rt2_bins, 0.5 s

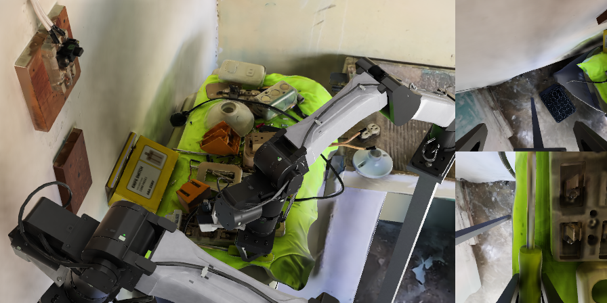R 210 90 17, 16 15 -98, 39 -92 -8, 21. L 271 442 297, 45 -2 -89, 1 -100 3, 92. Camera -142 705 1092, 36 -56 -74, -84 -54 0

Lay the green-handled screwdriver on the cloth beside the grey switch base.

0 128 127 128 128 128 127 149 128 128 128 128 128 128 0
